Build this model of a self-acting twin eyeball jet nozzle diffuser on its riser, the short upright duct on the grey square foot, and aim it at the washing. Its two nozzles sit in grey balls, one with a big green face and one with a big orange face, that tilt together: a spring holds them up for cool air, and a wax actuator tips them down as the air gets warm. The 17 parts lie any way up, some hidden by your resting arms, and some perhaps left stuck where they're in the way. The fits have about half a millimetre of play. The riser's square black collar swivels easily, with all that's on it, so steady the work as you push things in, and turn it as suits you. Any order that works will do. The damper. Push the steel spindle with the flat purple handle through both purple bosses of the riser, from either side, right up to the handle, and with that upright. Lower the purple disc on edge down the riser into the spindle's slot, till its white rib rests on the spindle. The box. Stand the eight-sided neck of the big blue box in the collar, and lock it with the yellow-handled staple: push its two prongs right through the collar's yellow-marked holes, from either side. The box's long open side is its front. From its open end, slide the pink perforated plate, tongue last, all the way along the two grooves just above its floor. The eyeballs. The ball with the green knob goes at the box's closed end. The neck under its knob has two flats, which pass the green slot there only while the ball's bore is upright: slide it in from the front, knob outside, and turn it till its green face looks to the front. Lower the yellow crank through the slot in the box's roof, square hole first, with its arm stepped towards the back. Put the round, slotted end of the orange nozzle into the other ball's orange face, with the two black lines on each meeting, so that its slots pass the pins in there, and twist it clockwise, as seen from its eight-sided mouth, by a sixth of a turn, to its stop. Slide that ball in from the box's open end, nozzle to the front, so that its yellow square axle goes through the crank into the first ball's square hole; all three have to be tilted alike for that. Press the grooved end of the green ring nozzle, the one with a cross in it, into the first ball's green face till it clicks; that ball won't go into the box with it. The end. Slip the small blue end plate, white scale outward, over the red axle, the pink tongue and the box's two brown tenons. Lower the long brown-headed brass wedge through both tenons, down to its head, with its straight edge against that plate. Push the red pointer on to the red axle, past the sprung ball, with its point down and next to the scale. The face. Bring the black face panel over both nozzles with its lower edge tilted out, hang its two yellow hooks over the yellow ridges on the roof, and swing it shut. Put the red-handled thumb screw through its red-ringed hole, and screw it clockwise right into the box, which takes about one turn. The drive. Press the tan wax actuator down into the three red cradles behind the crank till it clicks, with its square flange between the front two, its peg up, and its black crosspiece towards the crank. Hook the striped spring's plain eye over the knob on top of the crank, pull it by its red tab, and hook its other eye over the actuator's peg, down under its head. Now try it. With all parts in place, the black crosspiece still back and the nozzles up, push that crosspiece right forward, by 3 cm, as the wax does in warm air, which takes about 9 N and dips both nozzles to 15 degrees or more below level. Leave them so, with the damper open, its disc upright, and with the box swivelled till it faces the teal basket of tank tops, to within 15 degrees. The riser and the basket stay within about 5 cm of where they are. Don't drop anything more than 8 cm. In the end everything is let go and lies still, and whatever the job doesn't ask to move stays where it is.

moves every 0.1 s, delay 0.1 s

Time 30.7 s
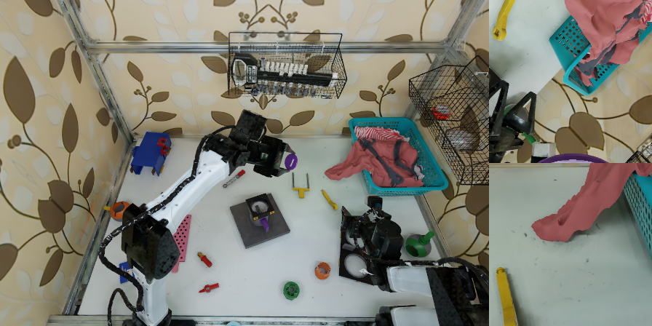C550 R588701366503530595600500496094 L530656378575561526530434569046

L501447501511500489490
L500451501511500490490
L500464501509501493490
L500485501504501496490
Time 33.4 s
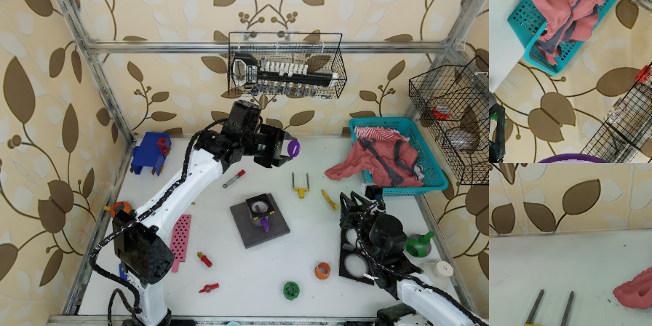C550 R570674363484514598598516513029 L530642378581550531523425562046

R461453488496493516500
R461449488496493517500
R461446488497492518500
R465449490497493517500
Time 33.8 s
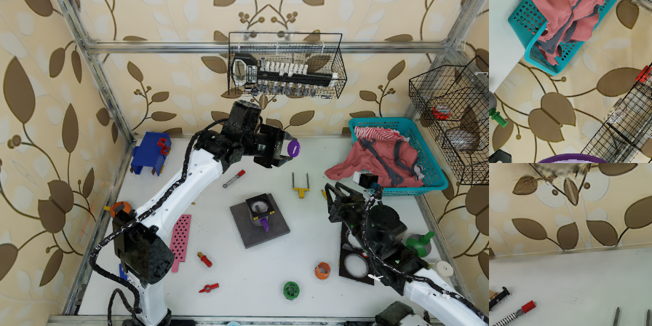C550 R554656359470511595591532525029 L530643378581550531523425562046

R468455492496494516500
R477471495495496511500
R485481496496498508500
R495492498497500505500
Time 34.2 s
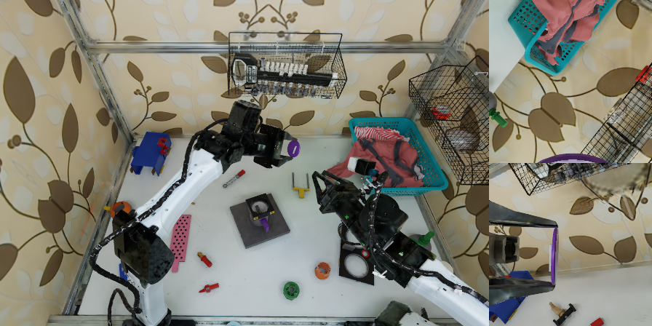C550 R543641357460506591583546533029 L530643378581550531523425562046

R499497499497501503500
R501498500
R501496500
R500495500
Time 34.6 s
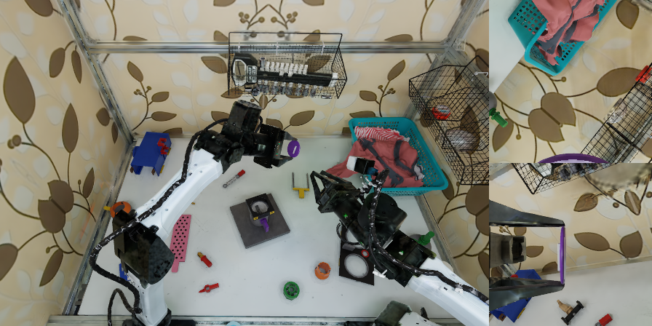C550 R542641356459507591581548532029 L530643378581550531523425562046

R500494500
R500495500
R500498500
hold
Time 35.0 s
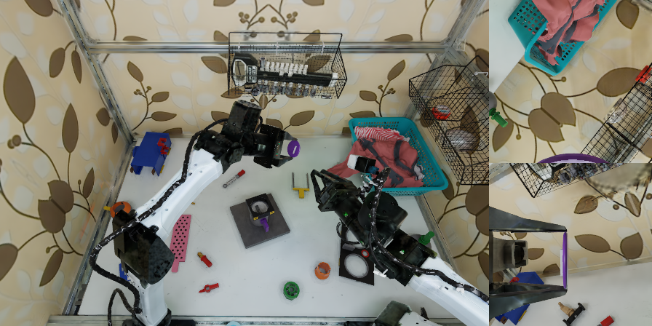C550 R542640356460507591581549531029 L530643378581550531523425562046

hold
hold
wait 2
R494499512
R488499525501500499500
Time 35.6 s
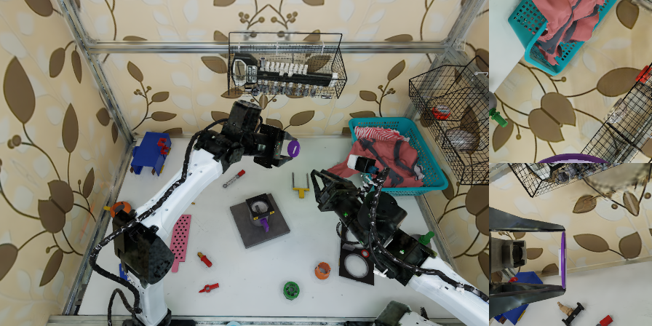C550 R542640357461508592581549531029 L530643378581550531523425562046

R484499535
R484496538503500500500
R487491532504500501500
R488486527506499502500
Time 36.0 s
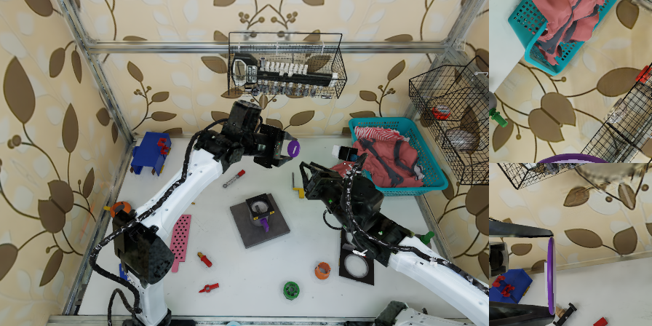C550 R536644369463513592583548527029 L530643378581550531523425562046

R491486521506498502500
R493489518505498501500
R495491512504498501500
R496492508504498500500
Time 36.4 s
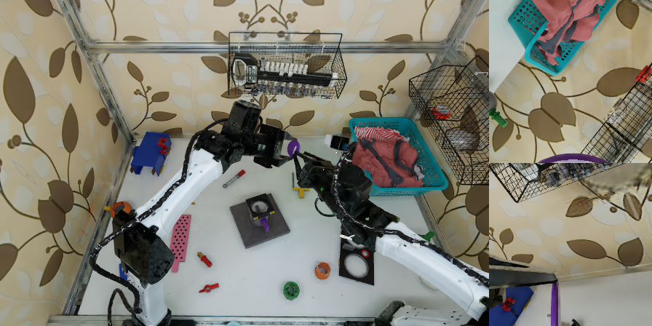C550 R534642374463511592583549528029 L530643378581550531523425562046

R498493504504498500500
R499494503504499500500
R499495503503499500500
R500496502503499500500
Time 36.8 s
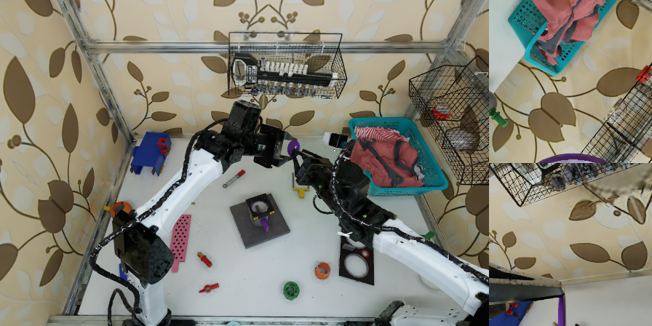C550 R533642375462510592582549529029 L530643378581550531523425562046

R500496502503499499500
R500496502503499499500
R500497502
hold
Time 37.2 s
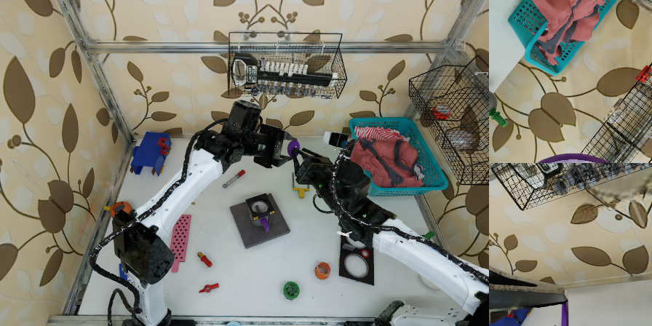C550 R533641376462508592582548530029 L530643378581550531523425562046

hold
hold
R499501499500499500471
R500501500499500500471
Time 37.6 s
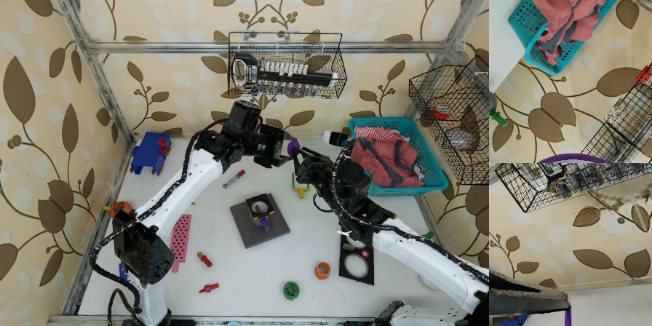C550 R533640376461507592582548531020 L530643378581550531523425562046

R500502500499500500489
R502503500
R502503500
R502503500
R501502500
R501502500
R501502500
R501502500
R501502500
R501502500
R501502500
R501502500
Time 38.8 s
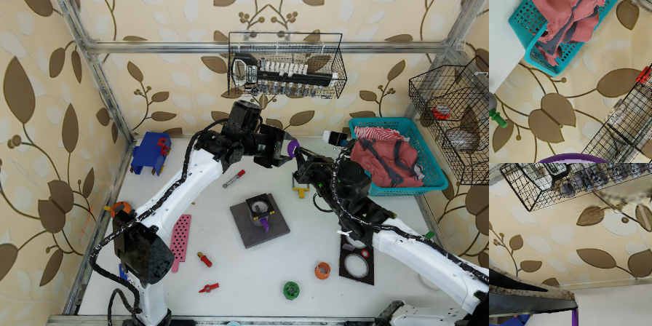C550 R532640376460507591582548532002 L530643378581550531523425562046

R501502500
R501502500
R501502500
R501502500
R501502500
R501502500
R501501500
R502501500
R501501500
R501501500
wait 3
R501501500
R501501500
hold
hold
L500499500501500500514
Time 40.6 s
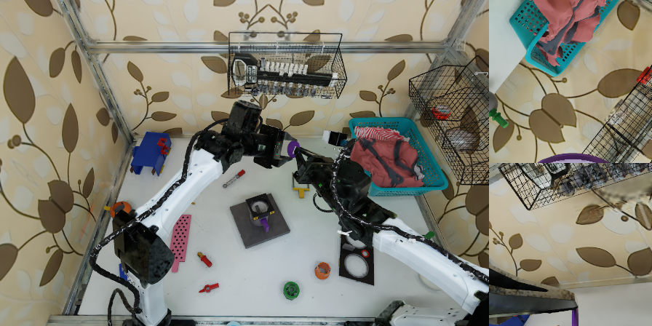C550 R532640376460507591582548532002 L530643378581550531523425562046

L500499500501500500509
L500499501501500500508
R497496499502498501498
R495493499503497502498
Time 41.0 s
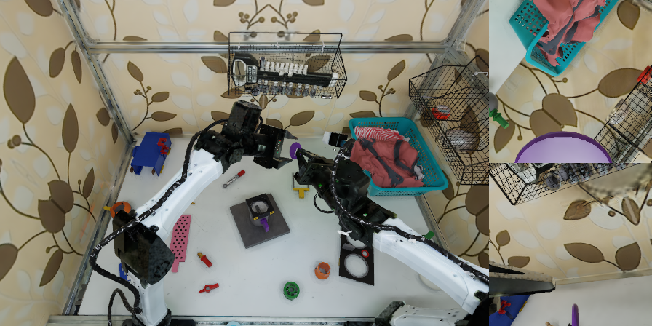C550 R534642376463511592584547528002 L530643378581550531523425561055

R495493499503497502498
R495493499503497503498
R496493499503497502498
R496496499502498502498
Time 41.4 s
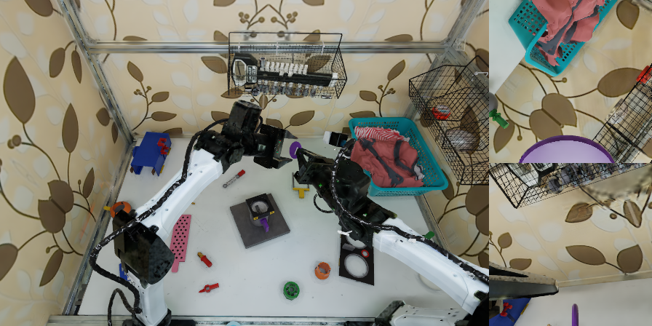C550 R533641376463509592583547529002 L530643378581550531523424561055

R497498499
hold
hold
hold
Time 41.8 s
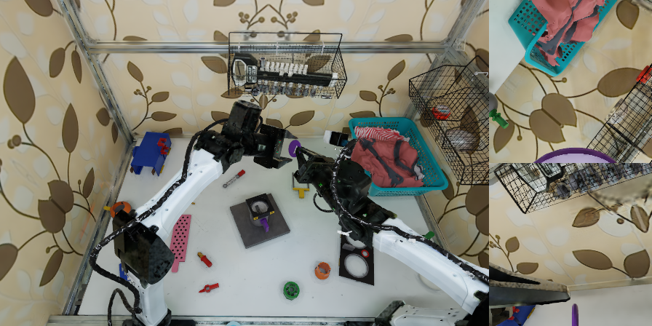C550 R533640376462507592582548531002 L530643378581550531523424561055

R500501500 L492496497
L484491494499499500500
L478488491
L474486488
L478488488
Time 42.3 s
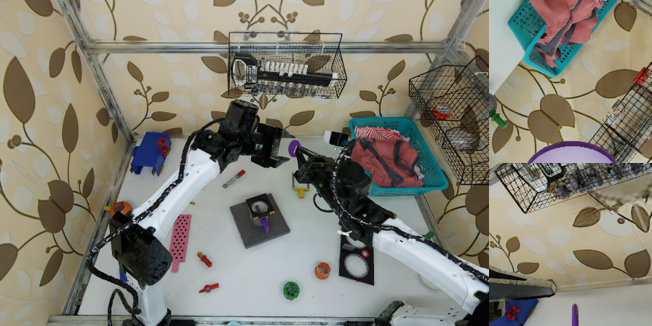C550 R533640376462507592582548531002 L527641378580550533522424561055

L484493488498502501500
L490500491497502502500
L493503493497502502500
L495502494497501501500
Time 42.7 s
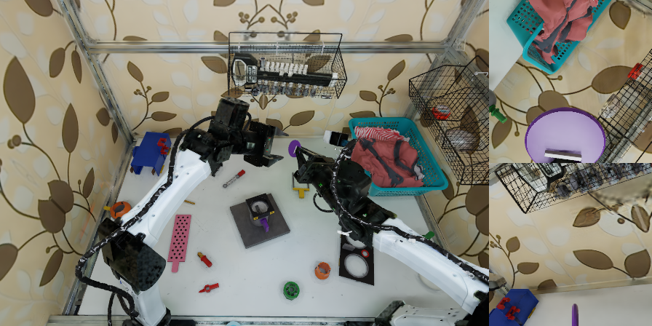C550 R533640376462507592582548531002 L523638376580550533522424561055

L496500495
L496499495
L495499495
L496499496
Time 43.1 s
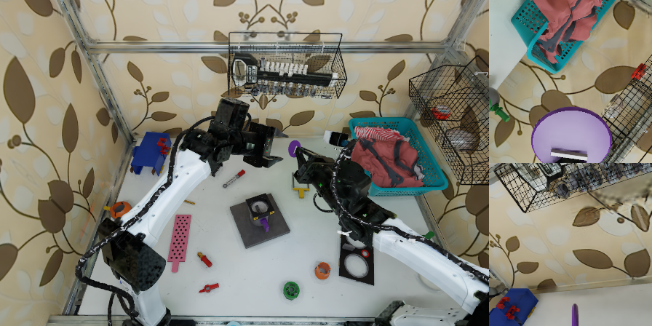C550 R533640376462507592582548531002 L523639376580550532522425562055

L497498497
L498497497
L499497498
L499498499
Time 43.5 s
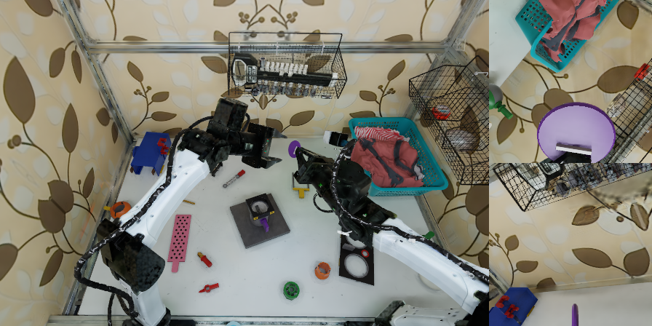C550 R533641376462508592582548530002 L522639375580551531523426563055

hold
hold
hold
R492511498494499494498 L477510494510500509500
R485522496488497489498 L455519486519500518500
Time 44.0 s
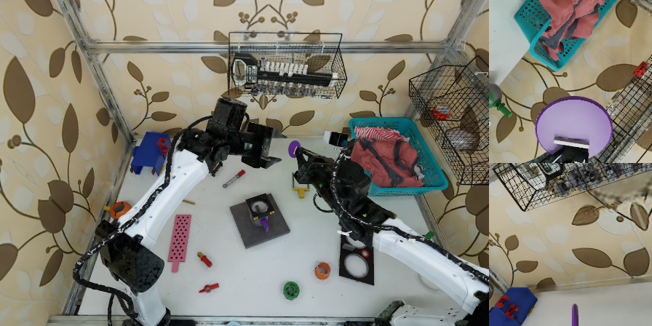C550 R533641376462508592582548530002 L522639375580551531523425562055

R479532496482496484498 L435524481526501526500
R476539495479495481498 L429521483530502529500
R477545494478495478498 L428523485529504533500
R479549492477495476498 L428532486526505536500
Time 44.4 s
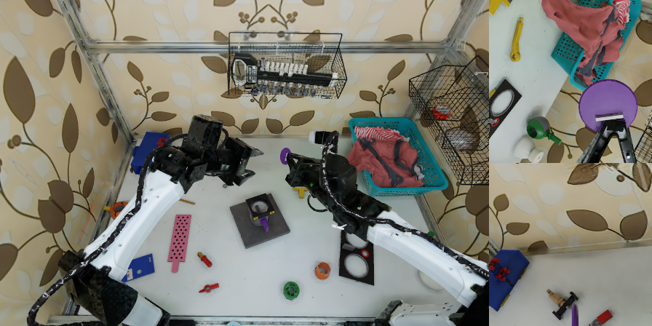C550 R525649375459530586587541527002 L500644365568559544543420541055

R481549491478495475498 L428537486521507539500
R482548490478494474498 L427539484518509541500
R484547490479494473498 L427538483515511541500
R484547489479494473498 L426538480512513542500
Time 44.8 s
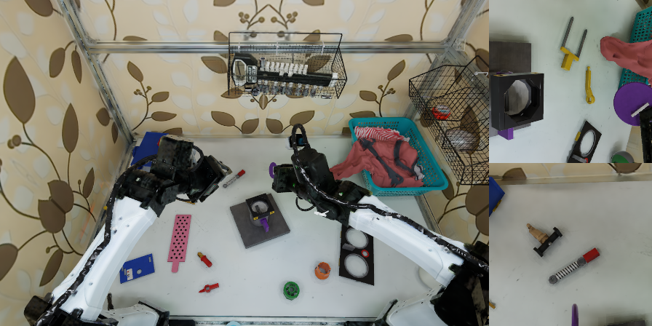C550 R518660374461553575592530526002 L480651360551568552567430524055

R485546488480493473498 L426538479508516542500
R486547487480493472498 L427537478505518542500
R489547487481493473498 L427538476501520541500
R491546487482493474498 L428539474498522540500
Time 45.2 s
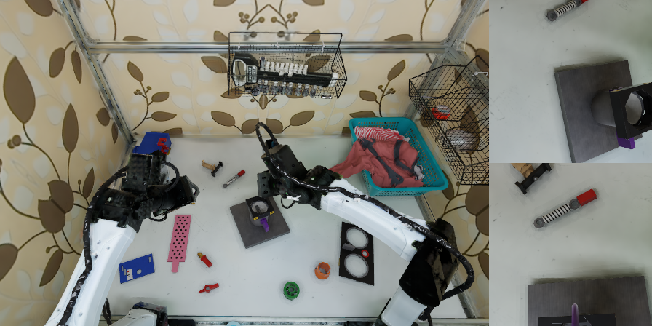C550 R510672372470574560595515528002 L457659353530577556590458510055

R499541488488495480498 L435535475495523536500
R505535490492496486498 L443532476493523532500
R508525492496498490498 L460525482493521524500
R506519495498498493498 L472521485494517518500
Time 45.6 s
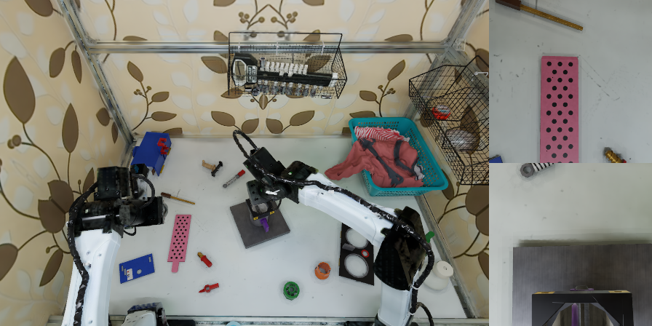C550 R507682370479585549595505531002 L436668347512585551599489496055

R505515497499499494498 L486514491495512512500
R504514497499499494498 L493510494496508507500
R503511498500499495498 L497507497497504504500
R503510498500499495498 L497507498497502503500
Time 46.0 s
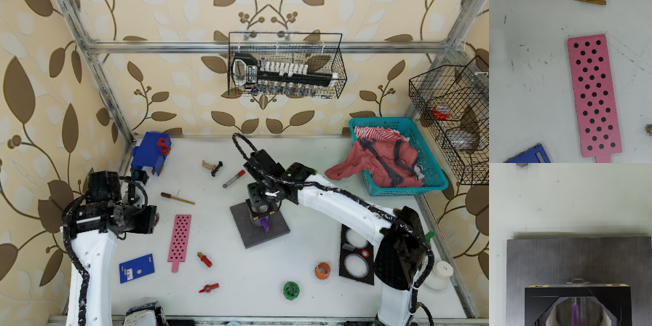C550 R508683369481586548595504532002 L431670344508587548599499484055

R503510498500499495498 L498507498497501502500
R503510499500499495498 L498507498496500501500
R502509499500499496498 L498506498497499501500
R502507499500499497498 L498505499
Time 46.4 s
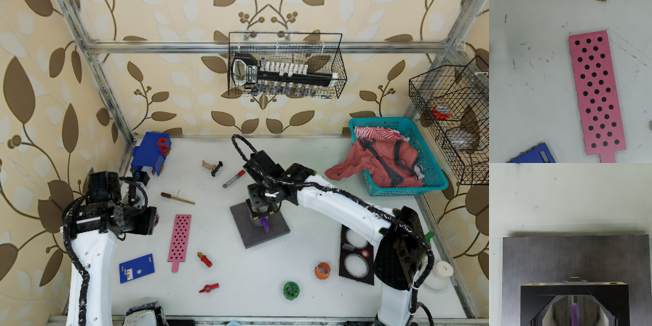C550 R508684369482586548595502532002 L431671344508588548598501482055

R501505500 L499504500
L500503501
hold
hold
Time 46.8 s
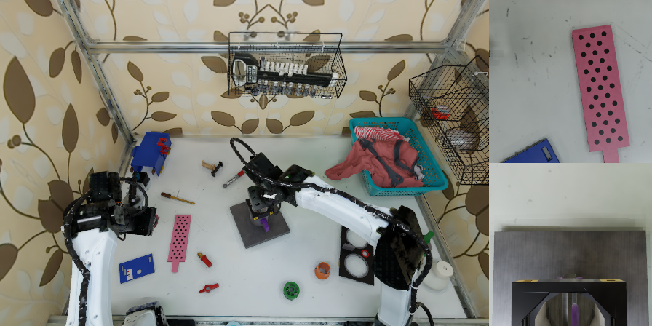C550 R509686369484586548594499533002 L430672344507589546599501483055

R499498500
R499498500
hold
R500505500498500500498
R500511499496500499498
R500517500494499498498
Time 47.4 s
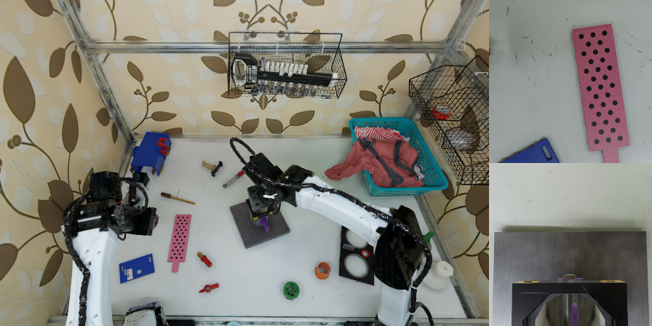C550 R509687369484587548594499533002 L430672344507589546599501484055

R500520500492499498498
R500517499491499498498
R500513499492500499498
R500507499493500500498
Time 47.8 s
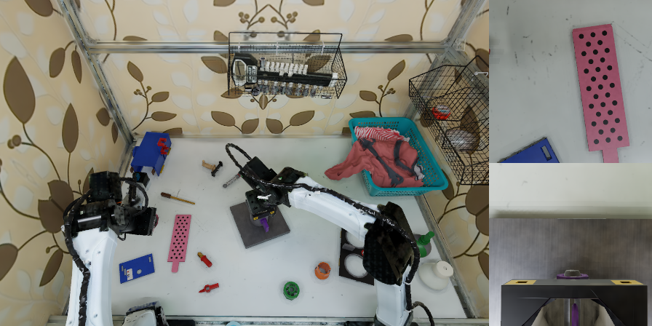C550 R508694368488590542594497534002 L430672344507589546599501484055

R501505499494500501498
R502504500494500501498
R502505500494500501498
R501502500495500501498
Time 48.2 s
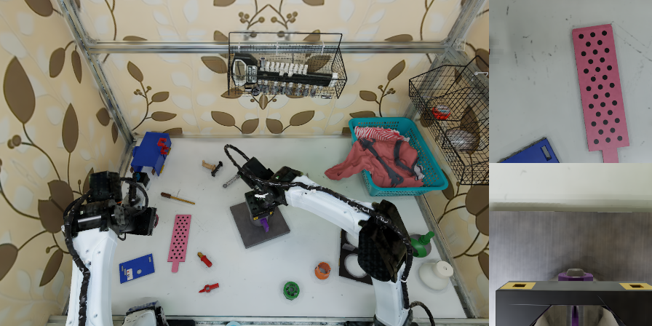C550 R508697368488591539594498534002 L430672344507589546599501484055

R501500499496500501498
R501498499497500501498
R501497499
R501497500
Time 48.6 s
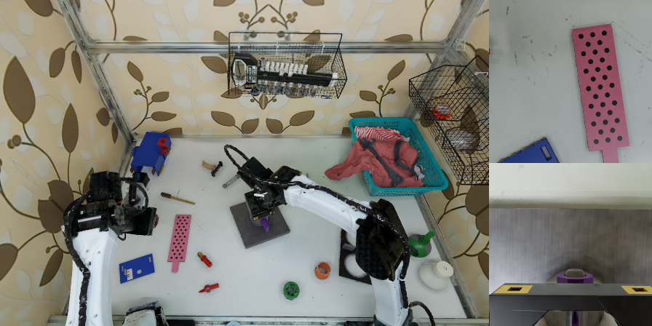C550 R508698368489592537594498534002 L430672344507589546599501484055

R501497500
R501498500
hold
hold
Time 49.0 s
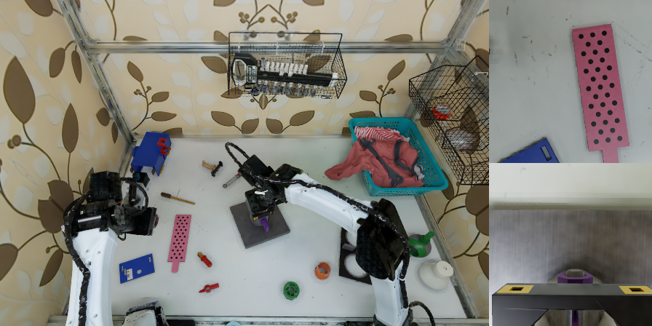C550 R508697368488593536594499534002 L430672344507589546599501484055

hold
hold
hold
hold
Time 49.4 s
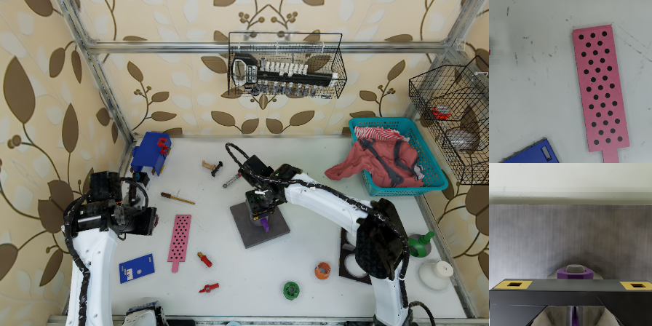C550 R508697368488593535594500534002 L430672344507589546599501484055

R500501501
R500503501499500499498
R500505501
R500506501498500499498
R501505500
R501502500
hold
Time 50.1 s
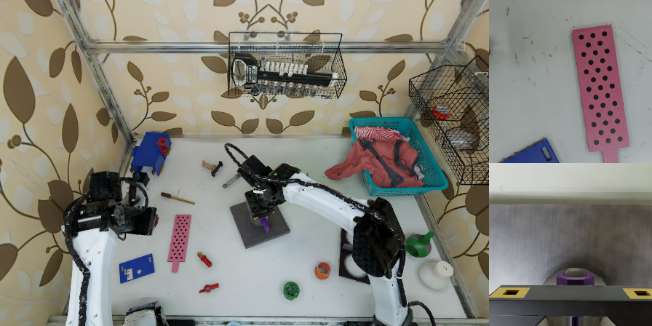C550 R508699368489594533594499534002 L430672344507589546599501484055

hold
R500503500499500500498
R500505500498500499498
R500507500
R500508500497500499498
R500506500
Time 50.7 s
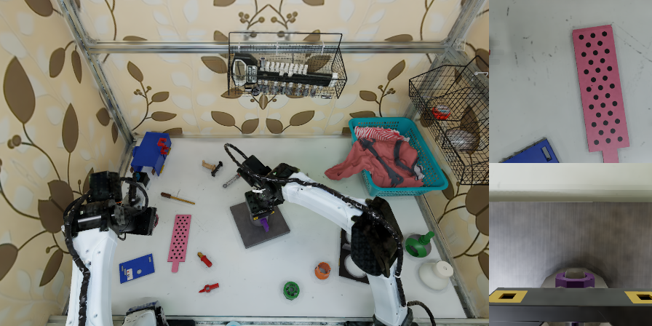C550 R508700368489594532594499534002 L430672344507589546599501484055

R500503500
hold
hold
R499503500499500499498
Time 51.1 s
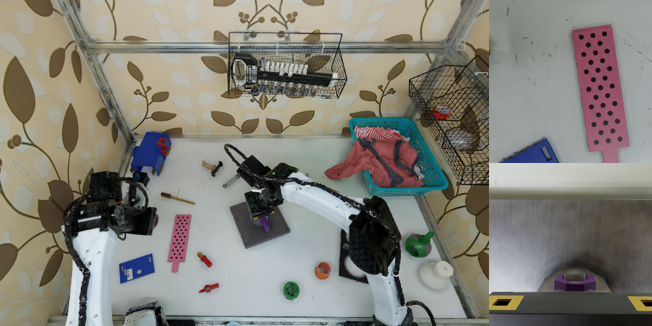C550 R508701368490595530594500534002 L430672344507589546599501484055

R499506500498500499498
R500508500
R500510500497500499498
R500510500496500499498
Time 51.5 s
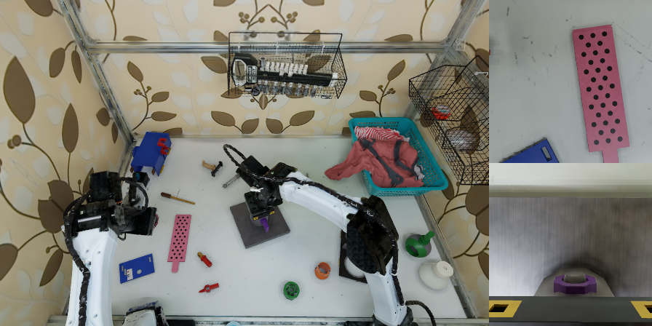C550 R508702368491595529594499534002 L430672344507589546599501484055

R500509500496500499498
R500509499497500499498
R501509498497500499498
R502508497
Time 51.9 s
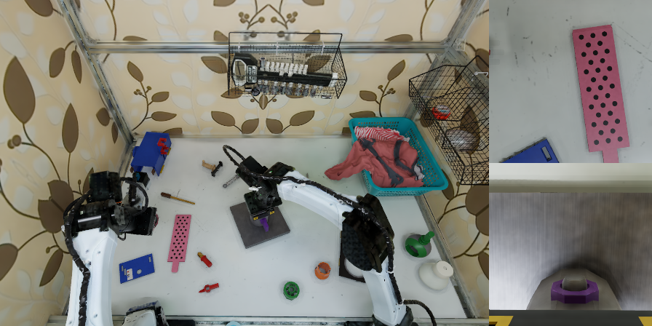C550 R508705369491596526594499534002 L430672344507589546599501484055

R502508497
R501508497
R501507497
R501507497
R502507497
R502507497
R502507497
R502507497
R502507497
R502507498
R500500500500500500498
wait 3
R500500500500500500514
R500500500500500500506
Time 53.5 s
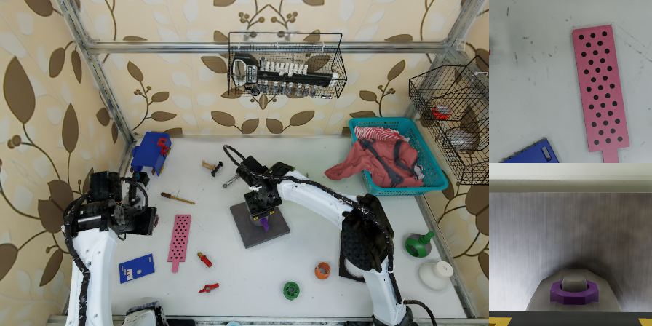C550 R508705369491596525594500534003 L430672344507589546599501484055

hold
R503501497
R503500498
R503500498
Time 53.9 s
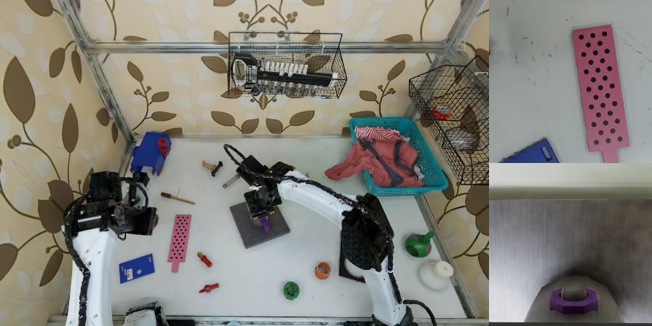C550 R508705370490596526594501533006 L430672344507589546599501484055

R503500498
R503500498
R502499498
R502499499
R502499499
R502499499
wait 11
R503474497 L497505517507499499493
R504448495 L493511534514497498493
R522437483502501500500 L490514549520496497500
R534436476506503503500 L488510559525495497500
R550447465508504504500 L486504566528495497500
